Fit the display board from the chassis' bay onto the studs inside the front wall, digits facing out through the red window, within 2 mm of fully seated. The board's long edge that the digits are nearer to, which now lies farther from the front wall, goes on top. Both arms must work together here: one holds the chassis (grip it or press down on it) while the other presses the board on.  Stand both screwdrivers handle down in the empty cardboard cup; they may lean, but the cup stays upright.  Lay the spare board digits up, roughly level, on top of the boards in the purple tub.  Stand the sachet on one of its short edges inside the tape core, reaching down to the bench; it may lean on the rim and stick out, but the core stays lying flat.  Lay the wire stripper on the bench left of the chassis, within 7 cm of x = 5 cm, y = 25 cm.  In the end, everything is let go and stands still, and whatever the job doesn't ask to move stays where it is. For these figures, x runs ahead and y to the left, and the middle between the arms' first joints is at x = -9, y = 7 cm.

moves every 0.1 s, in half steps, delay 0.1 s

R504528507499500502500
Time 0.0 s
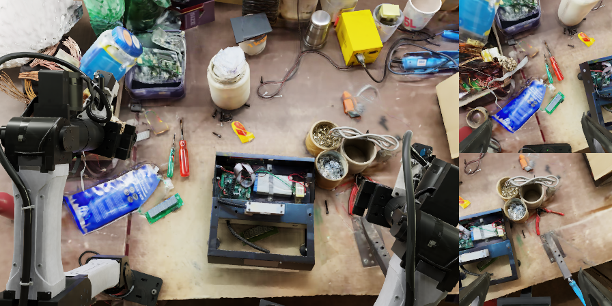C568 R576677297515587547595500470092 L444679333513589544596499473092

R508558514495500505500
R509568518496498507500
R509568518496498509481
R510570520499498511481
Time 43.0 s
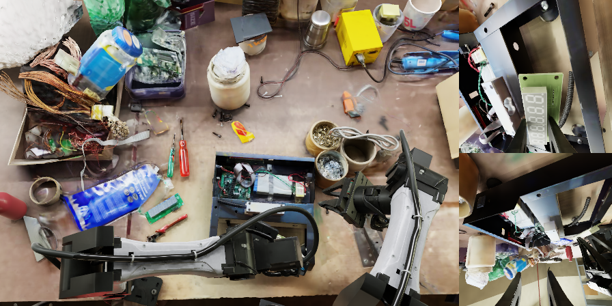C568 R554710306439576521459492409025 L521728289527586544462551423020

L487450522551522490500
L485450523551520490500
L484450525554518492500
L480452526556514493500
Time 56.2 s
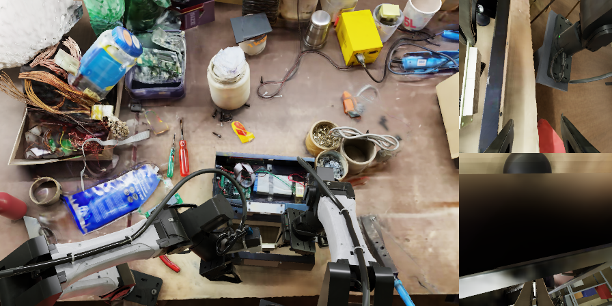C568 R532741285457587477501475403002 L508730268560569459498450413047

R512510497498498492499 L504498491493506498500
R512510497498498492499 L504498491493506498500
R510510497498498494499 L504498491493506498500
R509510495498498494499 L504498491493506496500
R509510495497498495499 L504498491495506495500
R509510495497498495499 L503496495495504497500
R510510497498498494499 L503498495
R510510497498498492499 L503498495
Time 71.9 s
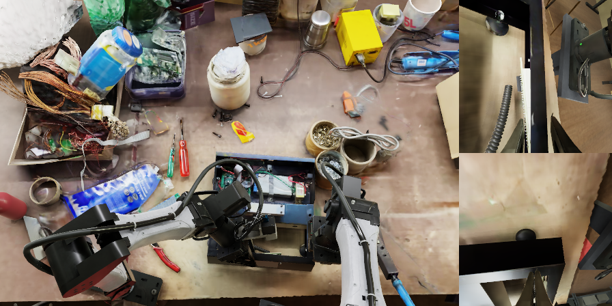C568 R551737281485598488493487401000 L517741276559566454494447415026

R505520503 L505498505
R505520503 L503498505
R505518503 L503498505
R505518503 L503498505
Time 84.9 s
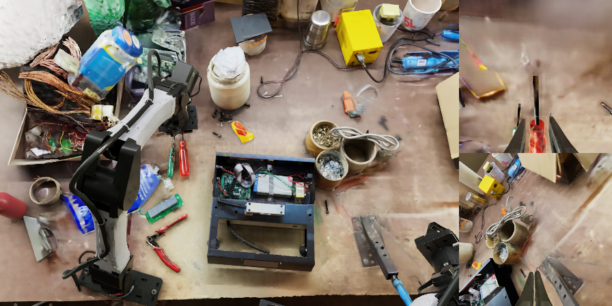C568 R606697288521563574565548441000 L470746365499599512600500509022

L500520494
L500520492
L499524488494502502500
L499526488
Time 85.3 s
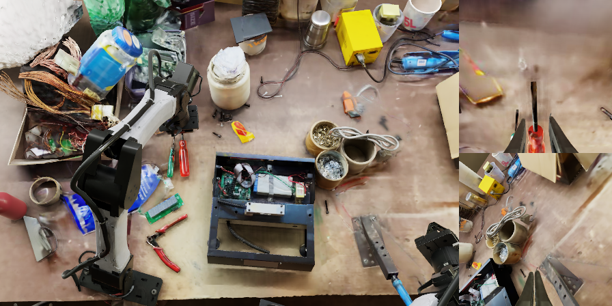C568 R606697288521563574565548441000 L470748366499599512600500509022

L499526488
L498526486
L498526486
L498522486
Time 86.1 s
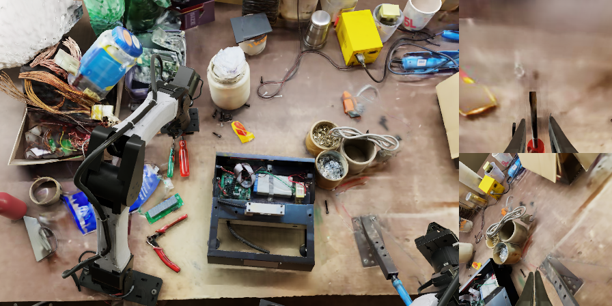C568 R606697288521563574565548441000 L470753366499599512600500508022

L498528484
L500500500500500500500
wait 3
L500500500500500500494
L500500500500500500494
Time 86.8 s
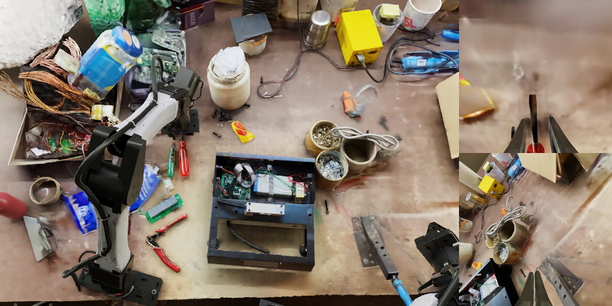C568 R606697288521563574565548441000 L470753366499599512600500508019

L500500500500500500490
L500500500500500500491
L500500500500500500493
L500500500500500500495
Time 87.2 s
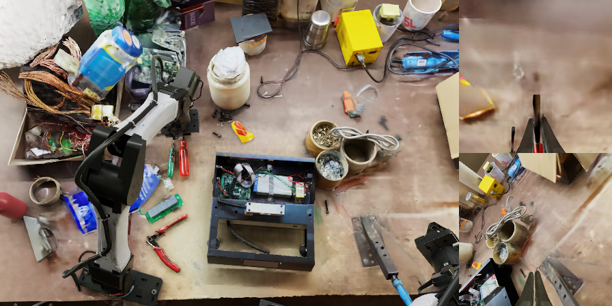C568 R606697288521563574565548441000 L470753366499599512600500508005

L500500500500500500495
hold
hold
L500500500500500500504
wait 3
L500480500
L500458500
L505428503506504498500
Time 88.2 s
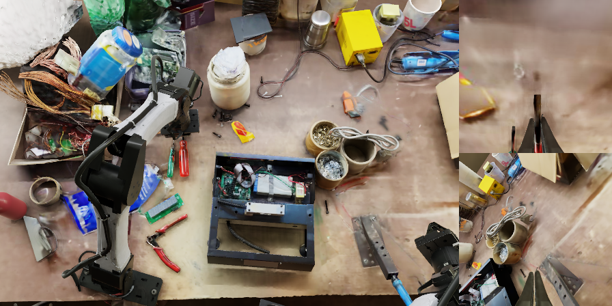C568 R606697288521563574565548441000 L469752364498600509600501508005

L509400512517510493500
L524368514528520490500
L539340512538530486500
L564332508543536484500
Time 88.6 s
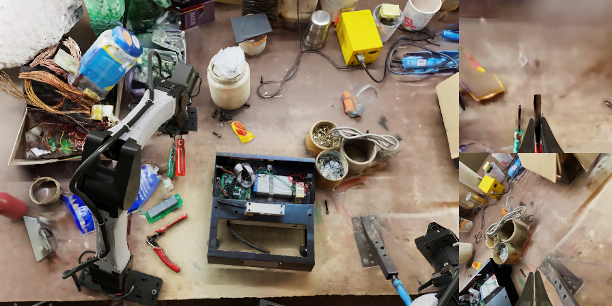C568 R606697288521563574565548441000 L470741365500599516600499502005

L584342498543540484500
L604362487541542485500
L612376485541540483500
L606392484537534484500
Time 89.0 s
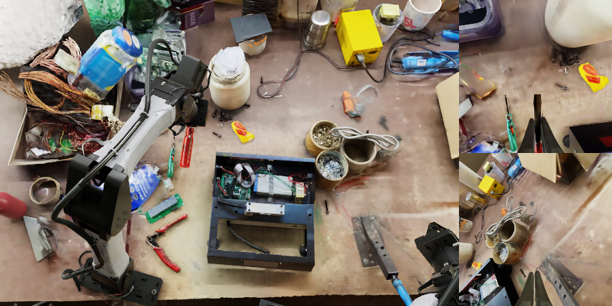C568 R606697288521563574565548441000 L484723364511593534598495481005

L595406483533530485500
L587416483529526486500
L584420482529524486500
L586422479531524485500
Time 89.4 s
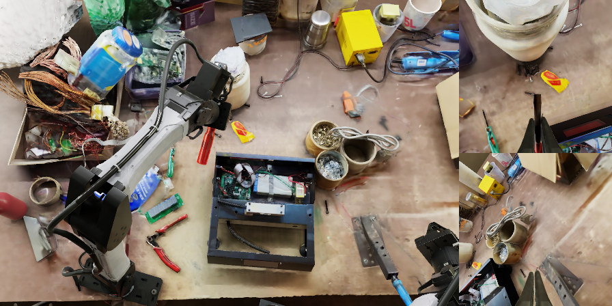C568 R606697288521563574565548441000 L500715362524586544593493464005

L586420479531524485500
L582428474530522488500
L582436474528522488500
L584438473528522488500
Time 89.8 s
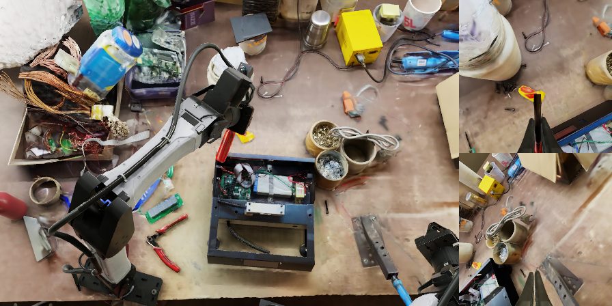C568 R606697288521563574565548441000 L513710361533579552588494453005

L583444471526522489500
L583448471526522487500
L584454473526522487500
L556470479517516493500
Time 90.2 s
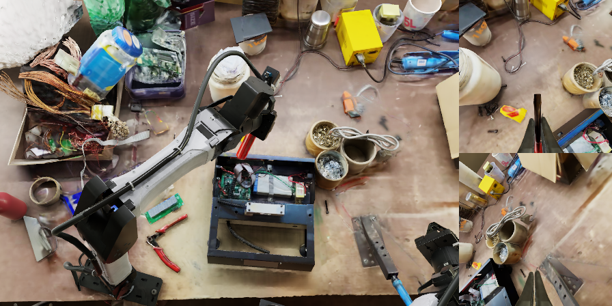C568 R606697288521563574565548441000 L529702358547567558581495441005

L556482477515516496500
L569484479517518493500
L585482475521520492500
L562488475515516496500
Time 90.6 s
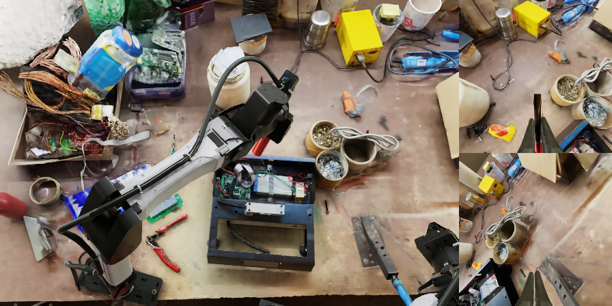C568 R606697288521563574565548441000 L538701356553560560576498435005

L564482477517516493500
L571472481520516489500
L583474478522518488500
L564482477515516494500
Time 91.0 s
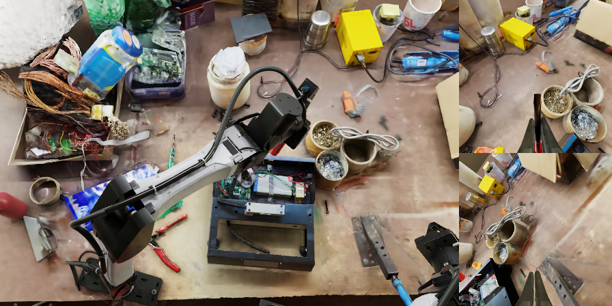C568 R606697288521563574565548441000 L549701354560552561571501429005

L569474478516516491500
L578456481521518486500
L592450480524520483500
L570460475518516489500
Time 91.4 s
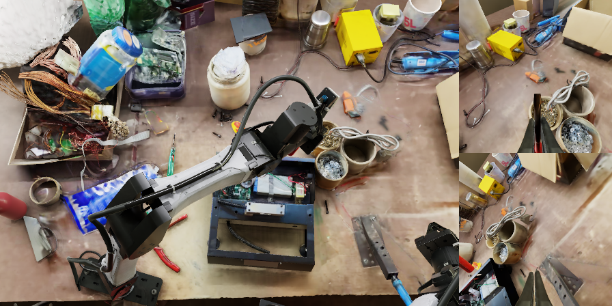C568 R606697288521563574565548441000 L561700352567544560564505424005

L569466473518516489500
L579460477521516484500
L593454475524518481500
L567466474518516489500
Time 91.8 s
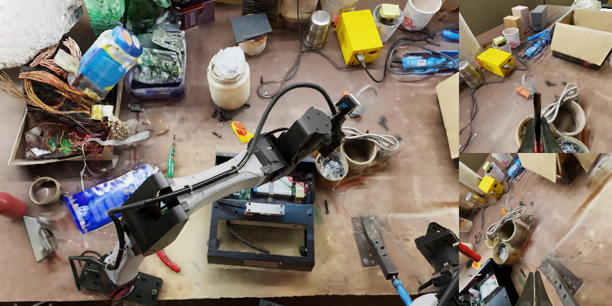C568 R606697288521563574565548441000 L571699350573534559560508420005

L569466471518516489500
L578458473521518484500
L592452473523520479500
L570464469515518488500
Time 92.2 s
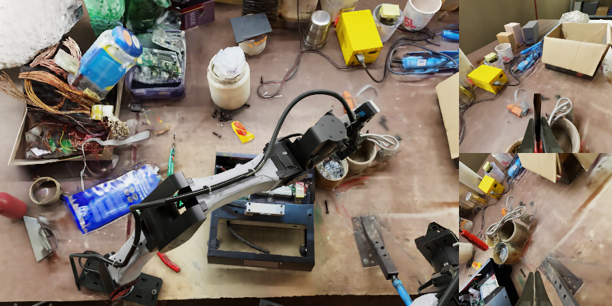C568 R606697288521563574565548441000 L582698349578525557556512418005

L570468467515518488500
L570458469516518483500
L574454468518518483500
L567462465515518486500
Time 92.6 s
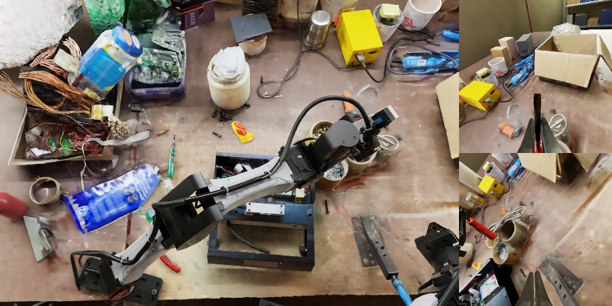C568 R606697288521563574565548441000 L593697347583516554552516416005

L553464467511516489500
L538472471510514489500
L528478474508512490500
L524482475506510490500
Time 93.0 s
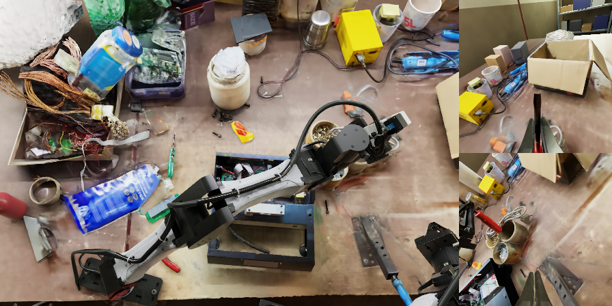C568 R606697288521563574565548441000 L597698346585512552550518415005

L524488475506510492500
L522486473506510492500
L522484473504510493500
L522486473504510493500
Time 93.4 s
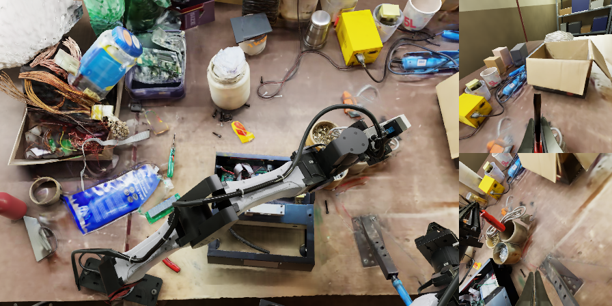C568 R606697288521563574565548441000 L599701346585511552549519415005

L522484473504510493500
L518482474502510493500
L516474475502510493500
L514468476504508493500
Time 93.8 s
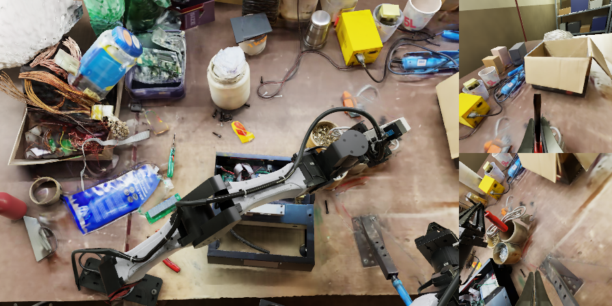C568 R606697288521563574565548441000 L599703346585511551549519415005

L514468476504508493500
L515468477502508493500
L515470477502508493500
L515470477502508493500
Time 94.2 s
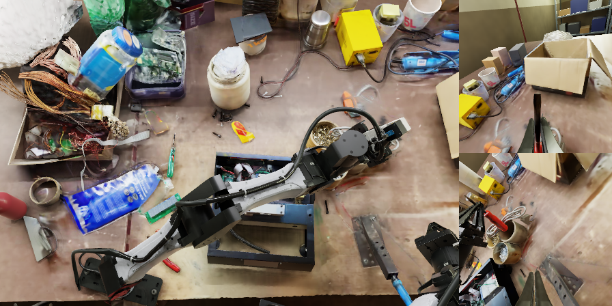C568 R606697288521563574565548441000 L599703346585510551549519415005

L515470477502508493500
L515470477502508493500
L515470477502508493500
L513474478503508495500
L508482485501506498500
L502488493
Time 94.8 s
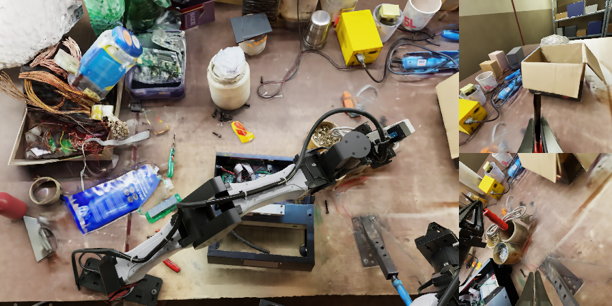C568 R606697288521563574565548441000 L601700343587508548546519413005

L500492500
L498494501
L498494501
L498494501
L498494501
L498494501
L498494501
L498494501
L498494501
L499494502
L499494502
L498494501
L495508503
L491524505
L487546506
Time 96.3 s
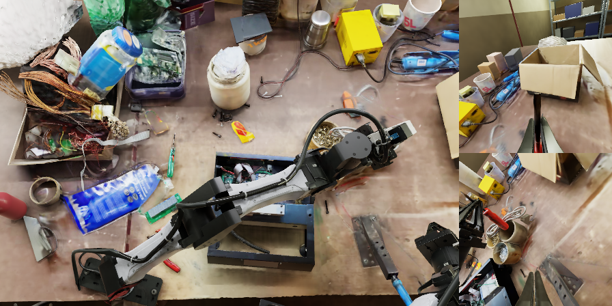C568 R606697288521563574565548441000 L602698343588504548546519413005

L483580505
L479592508495500505500
L478588510497498505500
L479582514496498507500
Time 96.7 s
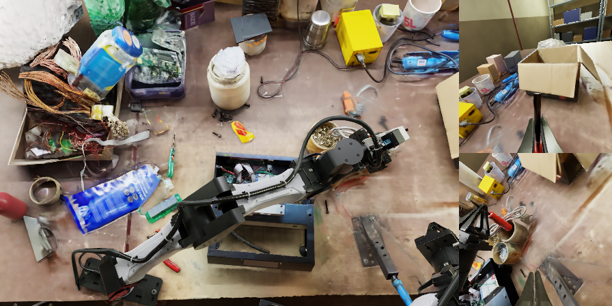C568 R606697288521563574565548441000 L600704342588502547546518413005

L481584513494498510500
L483582513494498510500
L485578512494498510500
L485576512494498510500
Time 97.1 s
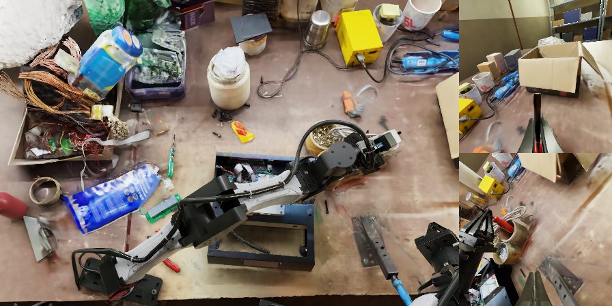C568 R606697288521563574565548441000 L599710342588503547546518413005

L484570510496498509500
L484568510496498507500
L484568510496498509500
L485570512494498510500
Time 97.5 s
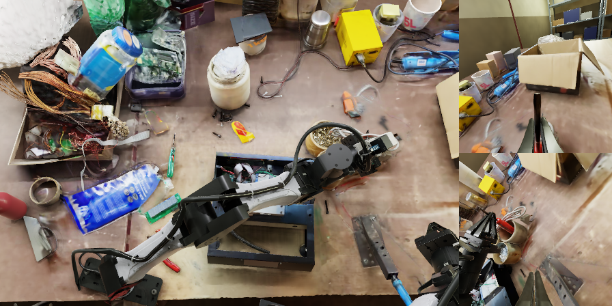C568 R606697288521563574565548441000 L598712343588502547546519413005

L485566512494498510500
L486558510496498507500
L486554510496498507500
L488552509494498510514
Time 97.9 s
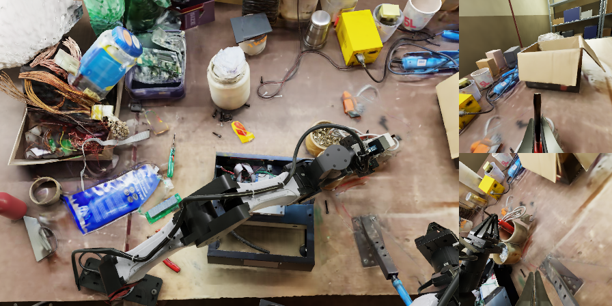C568 R606697288521563574565548441000 L598713343588502547546519413005

L488554509494498510505
L488552509494498510500
L488552509494498510500
L488552509494498510500
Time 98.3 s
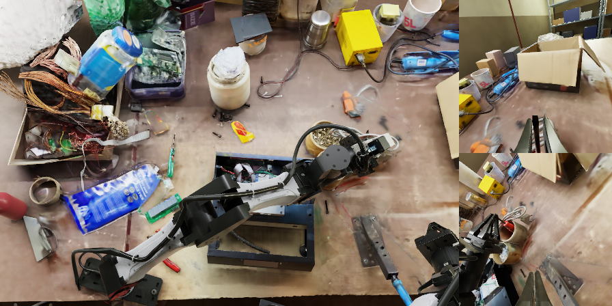C568 R606697288521563574565548441000 L598713343588502547546519413010

L488552509494498510500
L488552509494498510500
L489548507496498507511
L493538504495498505511
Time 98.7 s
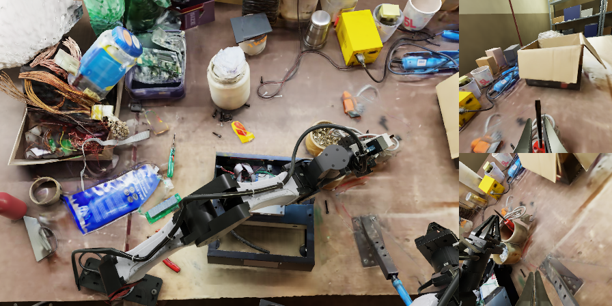C568 R606697288521563574565548441000 L596718344588506547546519413017

L496524501497498503506
L498510501
L498506501
L498506501
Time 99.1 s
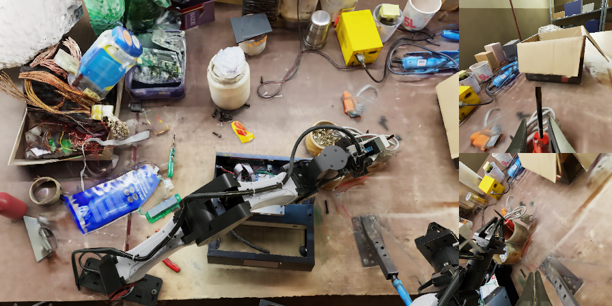C568 R606697288521563574565548441000 L596719344588507547545519413020

L498506501
L498506501
L498506501
L498506501
L500504500
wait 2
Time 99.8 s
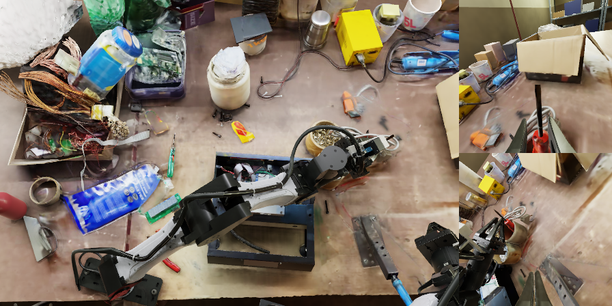C568 R606697288521563574565548441000 L596720344588507547545519413020

L483492490
L466482480
L452466474
L451412472504500491500
L439402473507498496500
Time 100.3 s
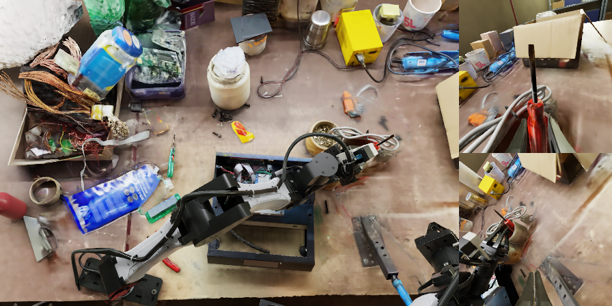C568 R606697288521563574565548441000 L589726341587513547545518412020

L429416473509494504500
L430430477510492508500
L426440480511490511500
L421450482512490515500
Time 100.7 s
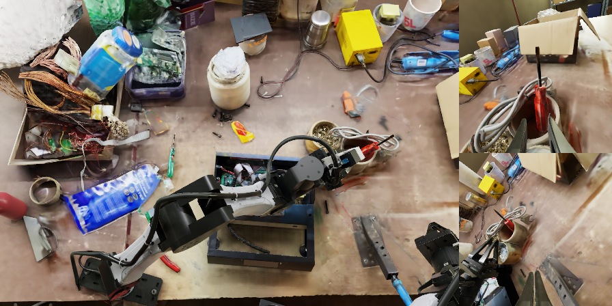C568 R606697288521563574565548441000 L577723336585519549545522414020

L416452481511488520500
L439448487511492511500
L439442487511492510500
L430450486510492514500
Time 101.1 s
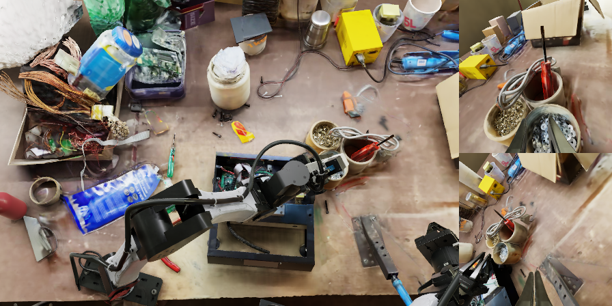C568 R606697288521563574565548441000 L565723333580528553545529416020

L415454483507490517500
L437448490508492508500
L438446492508492508505
L427458489506492513505
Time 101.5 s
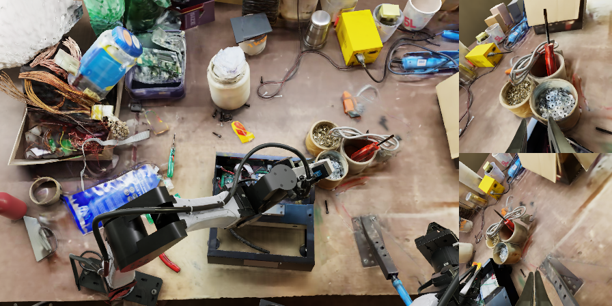C568 R606697288521563574565548441000 L554722330575537555544534417022

L411460486504490515500
L436452494506492507500
L437452496505492505500
L427464490501492510500
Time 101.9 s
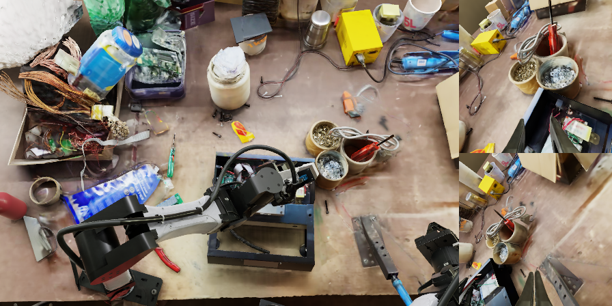C568 R606697288521563574565548441000 L542721327569545557544537418024

L411468486500492515500
L436458492503494505500
L436456494503494503505
L427470489500494506505
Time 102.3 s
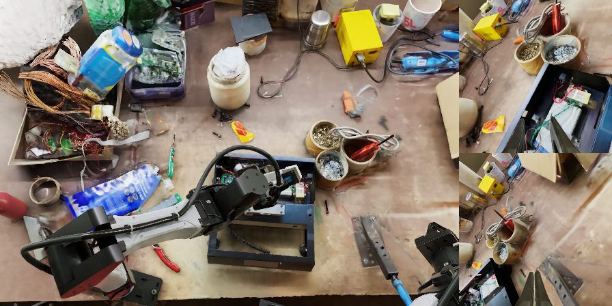C568 R606697288521563574565548441000 L530720325563553557543538418026

L413474486496494509500
L437468490
L441468489499498502500
L431480483495498505500
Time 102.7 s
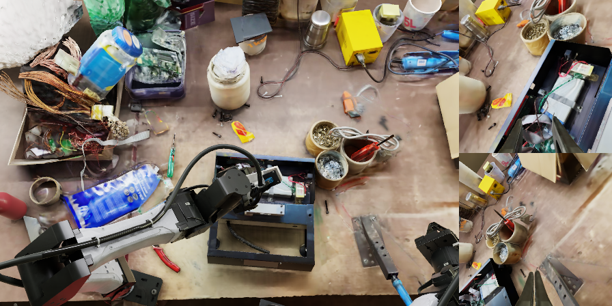C568 R606697288521563574565548441000 L516720322555561557543537418028

L418484480494498508500
L442476484
L444480484498500499505
L436490478492500502505
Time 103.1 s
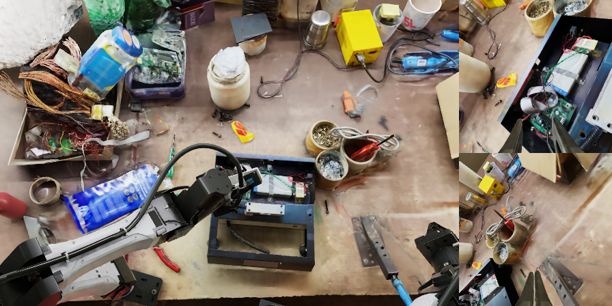C568 R606697288521563574565548441000 L506719320552565556544536418031

L421494476490500503500
L445486481
L447490481495504497500
L440502477492504500500
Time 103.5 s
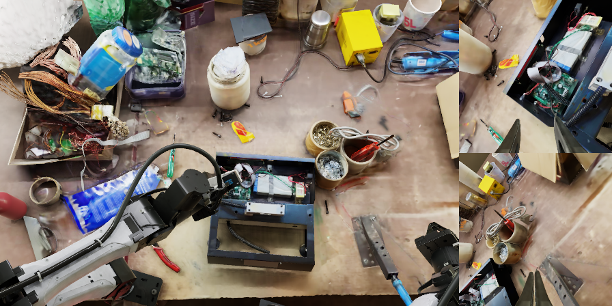C568 R606697288521563574565548441000 L494720318548570553545532417033

L427508474490502501500
L451498478495504497500
L453502477495506495500
L444512476491504496500
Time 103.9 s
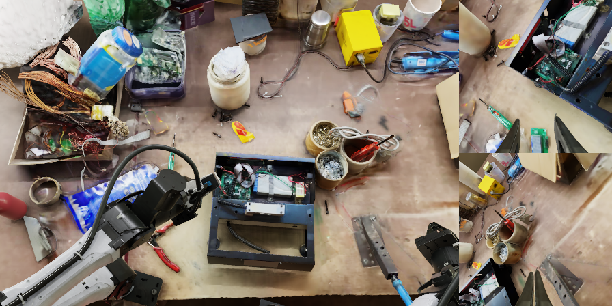C568 R606697288521563574565548441000 L482722315545573551548528417033

L431520473489504497500
L456508476495508495500
L462514475496510493500
L456520475495510491500
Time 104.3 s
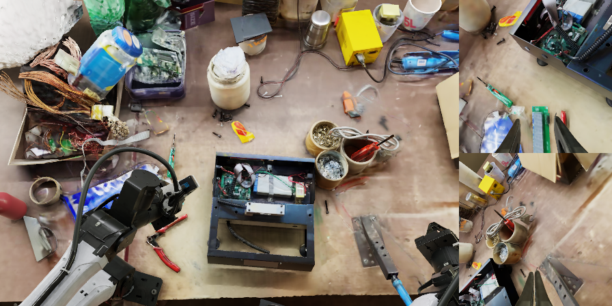C568 R606697288521563574565548441000 L469727312543576548552522418033

L442534470492508492500
L467518476498512492500
L475520478499516490500
L472524479499514490500
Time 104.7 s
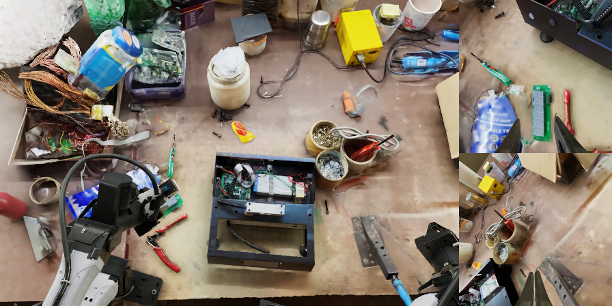C568 R606697288521563574565548441000 L460732310543578545555516418033

L467532478499512490500
L478524481503514489500
L494512485506518490500
L506512490506518492500
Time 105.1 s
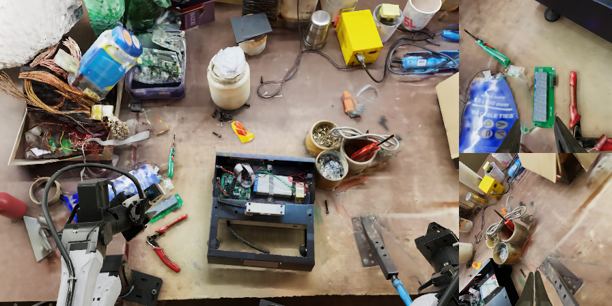C568 R606697288521563574565548441000 L452738308544579542558511419033

L512514497506514492500
L510518499504510493500
L509514502502506493500
L509510502503506495500
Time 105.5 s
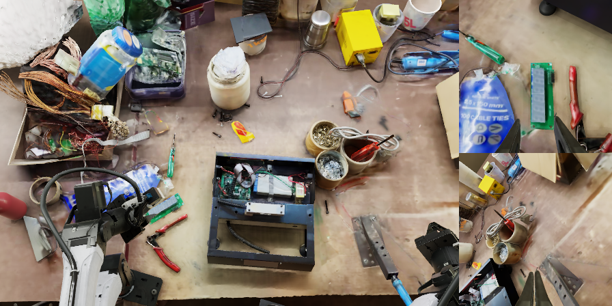C568 R606697288521563574565548441000 L453742307547578540555510417033

L509508502505504495500
L506510500505504495500
L506510500503504495500
L506504500503504495500
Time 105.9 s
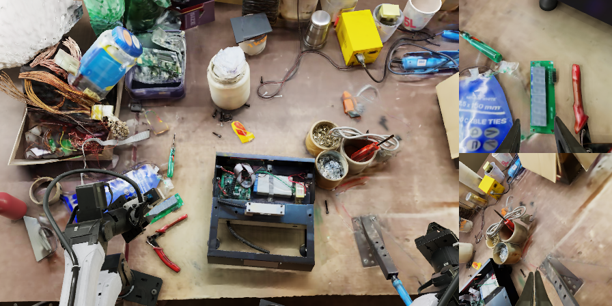C568 R606697288521563574565548441000 L452745308548578540555509417033

L508498500503504495500
L508494500505504495500
L509494502505504495500
L507494502505504497500
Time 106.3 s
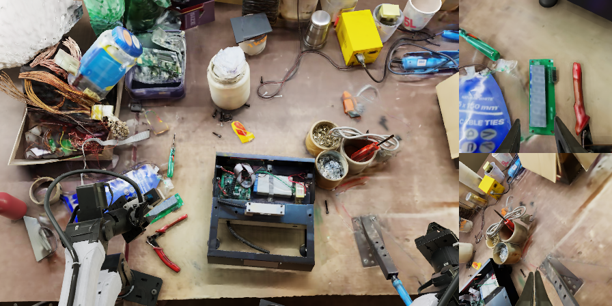C568 R606697288521563574565548441000 L452746308548578540555509417033

L506492500505504497500
L508492500505504497500
L506492500505504497500
L508492500505504497500
L508492500505504497500
L508492500505504497500
L506492500505504497500
L506492500505504497500
